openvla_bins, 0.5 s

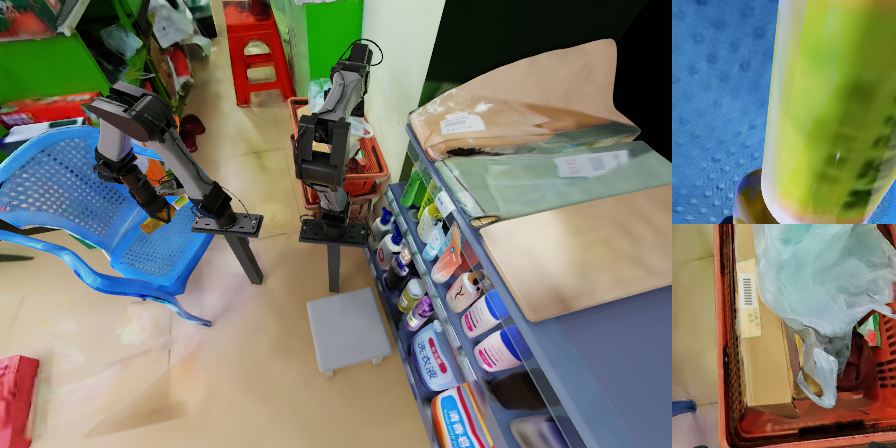R 11 -350 921, -20 -8 98, 98 -2 20, 71. L -571 -25 992, 10 66 74, 74 45 -50, 47. Camera 786, 0 -56 -83

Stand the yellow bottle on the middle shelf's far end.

113 131 145 143 110 122 196 153 96 112 142 144 123 111
